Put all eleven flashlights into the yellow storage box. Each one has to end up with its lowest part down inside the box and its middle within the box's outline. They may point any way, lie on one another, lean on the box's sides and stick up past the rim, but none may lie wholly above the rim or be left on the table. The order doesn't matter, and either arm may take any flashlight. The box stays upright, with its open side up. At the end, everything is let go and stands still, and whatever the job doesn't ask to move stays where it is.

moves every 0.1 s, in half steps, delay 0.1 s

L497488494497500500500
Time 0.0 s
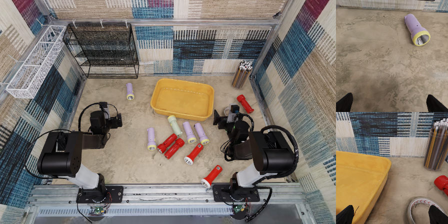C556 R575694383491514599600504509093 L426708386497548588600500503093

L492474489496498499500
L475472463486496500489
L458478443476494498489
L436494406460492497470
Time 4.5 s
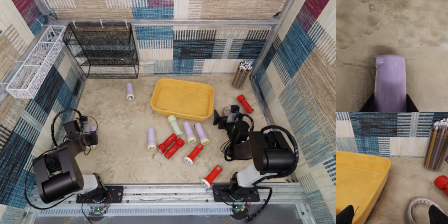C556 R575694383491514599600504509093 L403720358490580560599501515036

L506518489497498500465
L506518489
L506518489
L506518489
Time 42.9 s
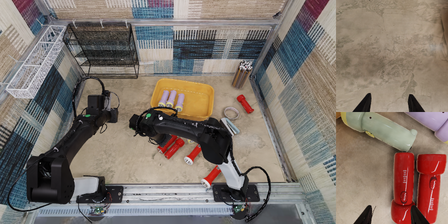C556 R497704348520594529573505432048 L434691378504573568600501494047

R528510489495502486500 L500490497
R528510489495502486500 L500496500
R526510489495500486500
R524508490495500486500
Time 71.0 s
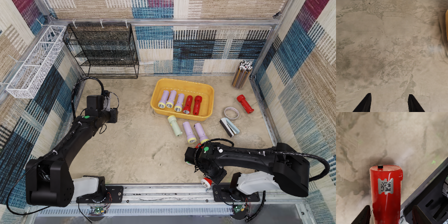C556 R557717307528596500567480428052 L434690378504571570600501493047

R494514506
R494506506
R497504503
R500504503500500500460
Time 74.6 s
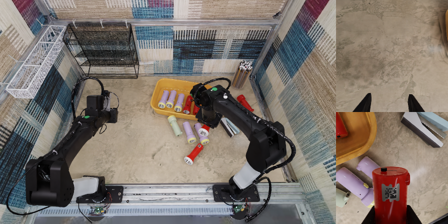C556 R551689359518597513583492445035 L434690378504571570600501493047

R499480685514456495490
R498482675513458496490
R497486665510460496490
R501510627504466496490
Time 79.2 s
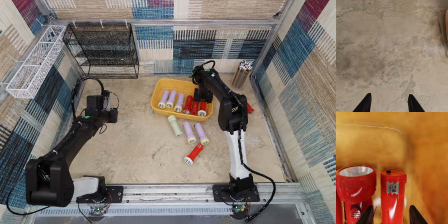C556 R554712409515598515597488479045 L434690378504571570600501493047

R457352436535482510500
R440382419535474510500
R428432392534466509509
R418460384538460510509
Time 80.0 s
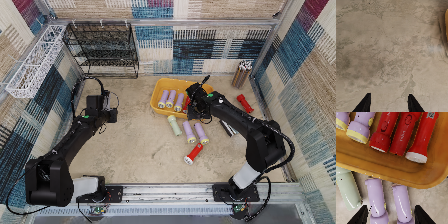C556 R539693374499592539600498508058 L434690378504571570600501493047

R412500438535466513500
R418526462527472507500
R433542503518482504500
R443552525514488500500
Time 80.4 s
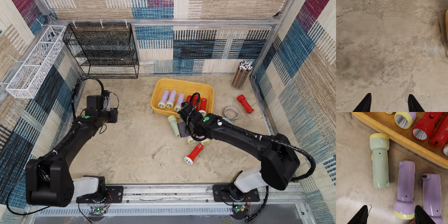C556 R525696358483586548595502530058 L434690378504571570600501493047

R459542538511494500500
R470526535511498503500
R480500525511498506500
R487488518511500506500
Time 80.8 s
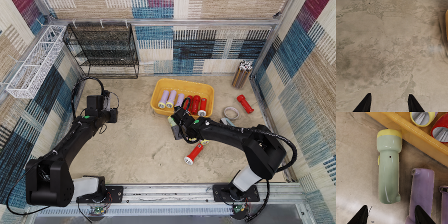C556 R518707360482586548593499536058 L434690378504571570600501493047

R493486513510500504500
R496488510508500503500
R497490508507502502500
R498490507507502502500
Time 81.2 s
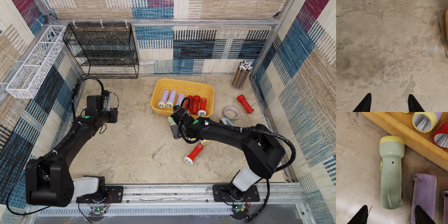C556 R517707362481585550593500536058 L434690378504571570600501493047

R498490507507502502500
R501490507506502503500
R501490507506502503500
R500490506507502502500
R499490504507502502500
R500490506506502503500
R501492507506502503500
R500490506507502502500
R499490504506502500500
R501492504
R503492506
R497500508506500500500
R496508513
R488530528
R484548544506500503500
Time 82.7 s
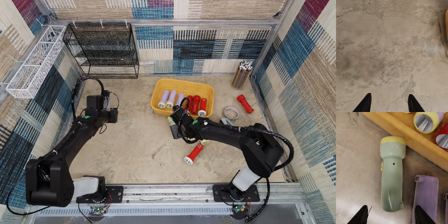C556 R517708362481585550593499537058 L434690378504571570600501493047

R480554551507500504500
R480546553508500506500
R475524546510500507500
R475510541510500510500
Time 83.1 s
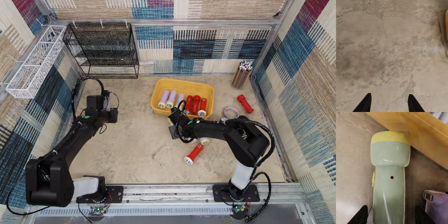C556 R516720367483586548593498537058 L434690378504571570600501493047

R475498538510500510500
R480502531507500507500
R487502521504500504500
R493502513
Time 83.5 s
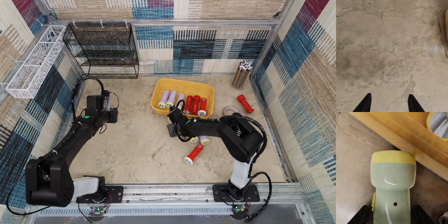C556 R513722372480584551593500537058 L434690378504571570600501493047

R499502504
hold
R500502503501500499460
R500502503501500499460
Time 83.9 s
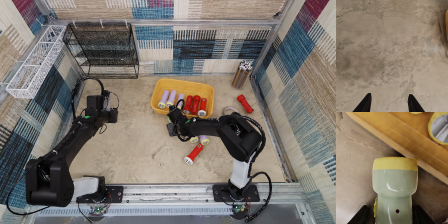C556 R512722373479583551593500537049 L434690378504571570600501493047

R501502501501500499461
R504502501501500499467
R503502500501500499467
R503502500501500499466
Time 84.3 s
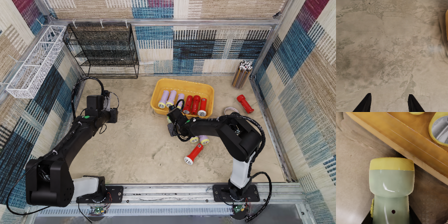C556 R512722373479583552593500537035 L434690378504571570600501493047

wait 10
R503502500
R503502500
R503502500
R507490493
R510478485
R519448462
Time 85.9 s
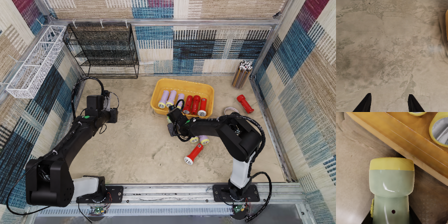C556 R512722373479583552593500537035 L434690378504571570600501493047

R529420444
R528386434
R519364437503504506490
R515366458501512507490
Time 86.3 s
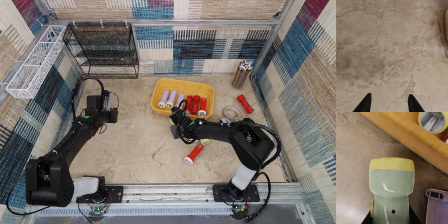C556 R516713365480584551592498538035 L434690378504571570600501493047

R514376478500520506490
R498394527500530508490
R486408563500538511490
R473436604500544514490
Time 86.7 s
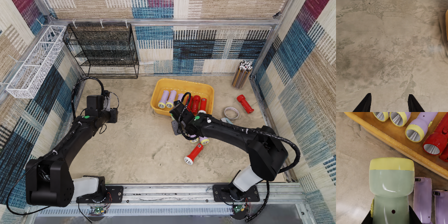C556 R516697364482583553595501531035 L434690378504571570600501493047

R470466633498548513490
R470480647498550513490
R464476649501550516490
R463468642503550517490
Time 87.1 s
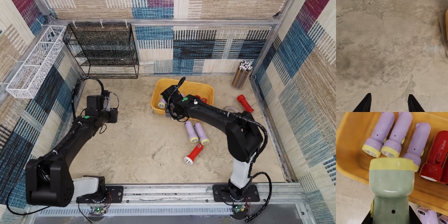C556 R509695386491583555599505509035 L434690378504571570600501493047

R464464632504548516490
R476476604501542513490
R488488579500534508490
R502520540496524504490
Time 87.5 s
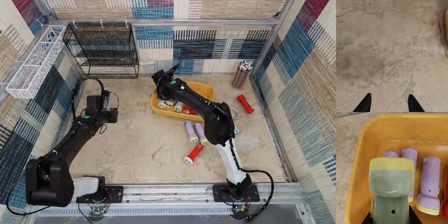C556 R500695409496581558598513489035 L434690378504571570600501493047

R505542520497518503490
R506554503499512501490
R500554506503508503490
R493538513507508504490
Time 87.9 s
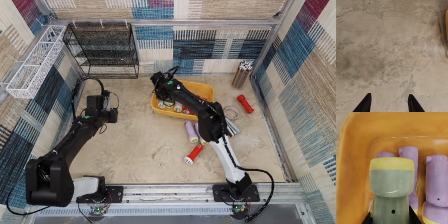C556 R501705411501584554598511481035 L434690378504571570600501493047

R490520518510506507490
R487504521511506509490
R493512513507504507490
R494512506503504506514
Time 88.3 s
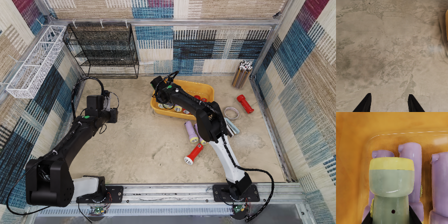C556 R500710413501583556597512480035 L434690378504571570600501493047

R497510500500504503510
R500510494496502501509
R504512490494502500500
R504512490494502500500
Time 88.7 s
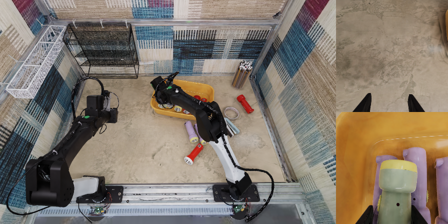C556 R499710415500580560597515480045 L434690378504571570600501493047

R504512490494502500500
R506512489493502498500
R506512489493502498500
R506512489493502498500
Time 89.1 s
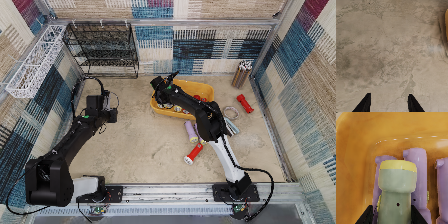C556 R499710415499580560597516480045 L434690378504571570600501493047

R506512489493502498500
R506512489493502498500
R506512489493502498500
R506512489493502498500
R506512489493500498500
R504510490493500498500
R504510490494500497500
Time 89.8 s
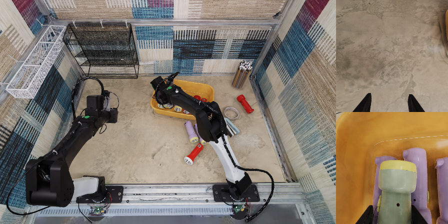C556 R499710415500580560596517479045 L434690378504571570600501493047

R503510489494500497500
R504510490494500497500
R504510490494498497500
R504510490494498497500
R504510490494498497500
R506496489493498496500
R507480487493498496500
R510438487494498497500
R513400490
R517362483501496501500
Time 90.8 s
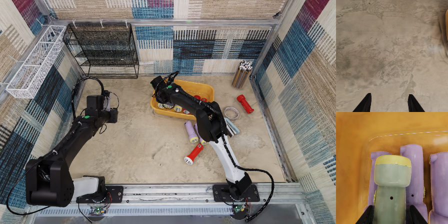C556 R501709413502583556597512478045 L434690378504571570600501493047

R522338473506492503500
R538354441506486500500
R546360421510480502500
R551386406511476503506
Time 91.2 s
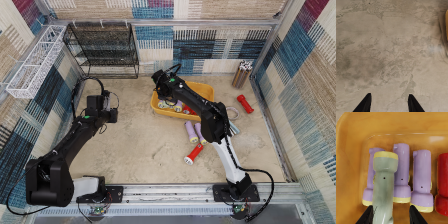C556 R506697406504586551598507480045 L434690378504571570600501493047

R545408409513472504506
R531428417515470507507
R522438420517468506500
R518440421518468507505
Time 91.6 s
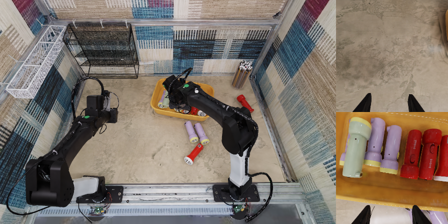C556 R519691386504588547600501490052 L434690378504571570600501493047

R518436421520468509500
R521448424520468509500
R521460424517468509500
R518496435515468507500
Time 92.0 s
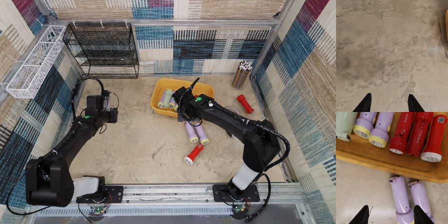C556 R528690369500589546600498504056 L434690378504571570600501493047

R513524445515470507500
R502546473515474507500
R486550500517478512500
R467526529522484517500
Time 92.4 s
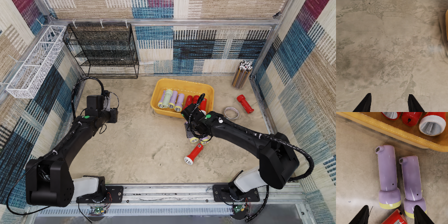C556 R537702355499591542599494516056 L434690378504571570600501493047

R458506543524490519500
R457482548524492519500
R463470542522494517500
R470466535520496514500
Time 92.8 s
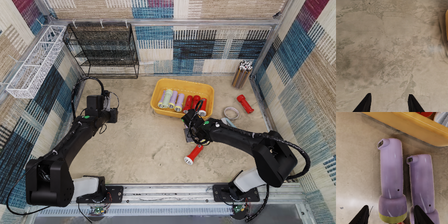C556 R535709356496590544598495520056 L434690378504571570600501493047

R474466531517496514500
R477466528515496513500
R478466527514496511500
R480468525514498511500
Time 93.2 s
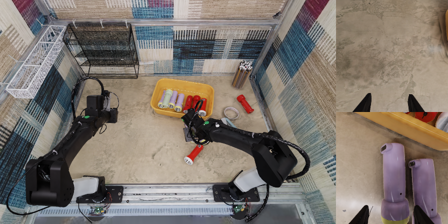C556 R534709357494589545598496520056 L434690378504571570600501493047

R480466525515498510500
R480466525515498510500
R480466525515498510500
R480466525515498510500
R480468525515498510500
R481468524513498510500
R486472520511498509500
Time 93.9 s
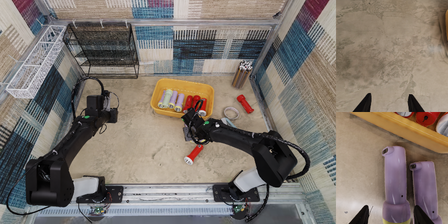C556 R533709358493588546598497521056 L434690378504571570600501493047

R488472517510498507500
R487474515510498507500
R489474514510498507500
R489474514510500507500
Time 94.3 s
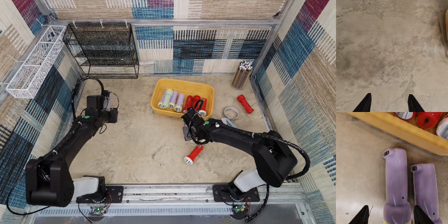C556 R533708358492588547598497521056 L434690378504571570600501493047

R489474514508500506500
R490474513508500506500
R491474514508500506500
R491474514508500506500
R491476514508500506500
R490474513508500506500
R490476513508500506500
R490476513508500506500
R491474514508500506500
R496488518508498506500
R501500524508494506500
R497522528508494506500
R494542528506496506500
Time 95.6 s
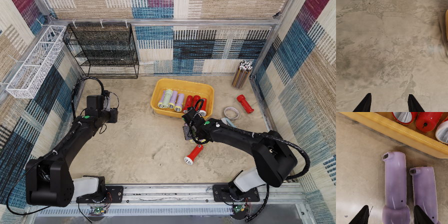C556 R534709360491587548598498521056 L434690378504571570600501493047

R486544525506496506500
R483534525507496507500
R481520527508496509500
R481516527508496509500
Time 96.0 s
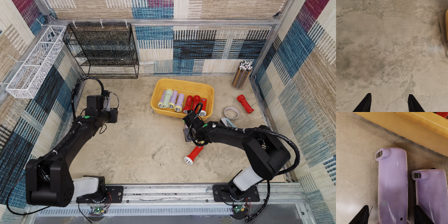C556 R534717361492588547597497522056 L434690378504571570600501493047

R484518524507498507500
R487518521506498506500
R487510518506498506500
R491500514506498506500
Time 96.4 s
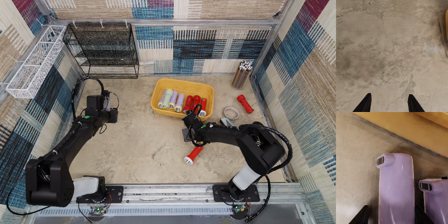C556 R533721363490587548597498523056 L434690378504571570600501493047

R493498510
R494498506
R494498506
R494498506
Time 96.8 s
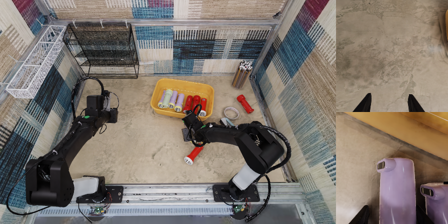C556 R533722364490586549597499523056 L434690378504571570600501493047

R494498506
R494498506
R494498506
R496498504
R497498503
hold
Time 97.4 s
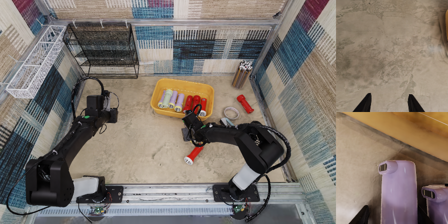C556 R532722364489586550597500523056 L434690378504571570600501493047

hold
R499498501500500500460
R499498501500500500460
R499500501500500500462
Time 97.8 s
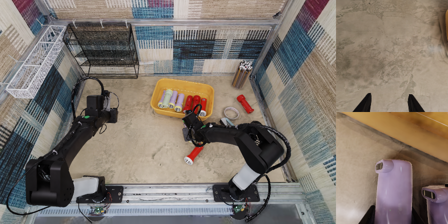C556 R532722365488586550597500523039 L434690378504571570600501493047

R499498501500500500462
R499498501500500500462
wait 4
R500484497
R502468493
R504430482
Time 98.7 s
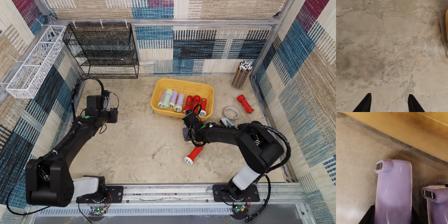C556 R532722364488586549597500523040 L434690378504571570600501493047

R506392475
R503358477
R502350476503504503490
R503382497499510501490
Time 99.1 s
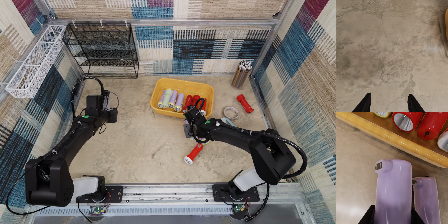C556 R533710363487586550597500524040 L434690378504571570600501493047

R504414518496516499490
R496454568494524500490
R489480606494530503490
R484496638497536506490
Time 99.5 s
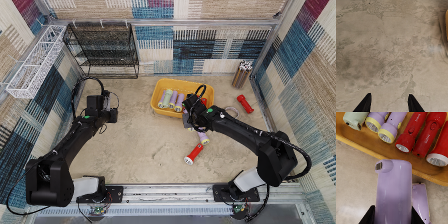C556 R530692367486585551598504520040 L434690378504571570600501493047

R475494650500536508490
R467484655503536511490
R467478658504538513490
R471486645503538514490
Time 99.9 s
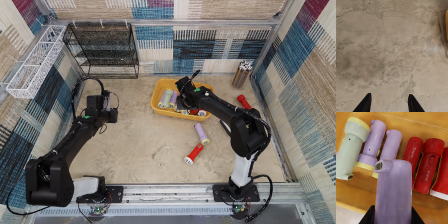C556 R525695392493586550600506503040 L434690378504571570600501493047

R479498633500538511490
R486528600498532507490
R489554575497526503490
R498572535494518500490
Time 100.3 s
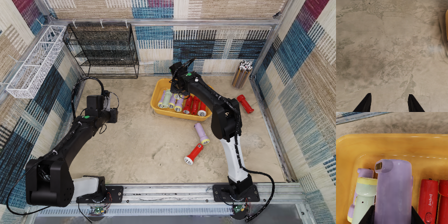C556 R517697419495584554598515486040 L434690378504571570600501493047

R498574518499514499490
R503550511503510500490
R500534514507508502490
R497522517510506502490
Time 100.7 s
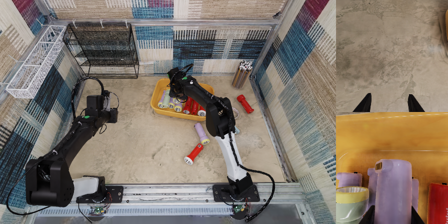C556 R517709420498587549597513481040 L434690378504571570600501493047

R498522516508506500490
R498514513507506499514
R503512509504506499508
R504512504503506497507
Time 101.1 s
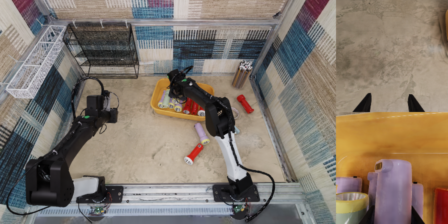C556 R516711422497586552597515480044 L434690378504571570600501493047

R506514500
R506514500
R507512502
R507512502
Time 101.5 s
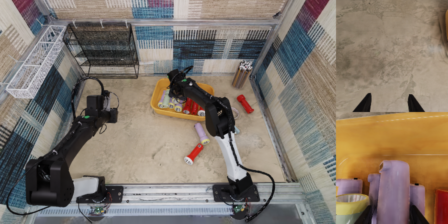C556 R516711422497585552597516480047 L434690378504571570600501493047

R506512500
R504512499
R504512499
R506512497
